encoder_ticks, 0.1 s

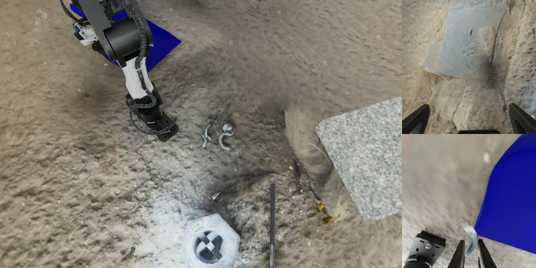R joints -101 81 54 -65 -1 -41, -39 -608 87, 2 4 -100, -87 -49 -4, 15. L joints 12 78 98 -83 7 12, 280 439 309, 46 -2 -89, -2 -100 1, 94. Camera 151 -13 772, -27 -28 -92, -72 69 0
895,2968,2660,1305,2039,1581,15,2186,2934,3160,1098,2125,2180,94

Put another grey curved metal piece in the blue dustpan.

725,3080,2759,1335,2053,1537,0,2186,2934,3160,1098,2125,2180,94
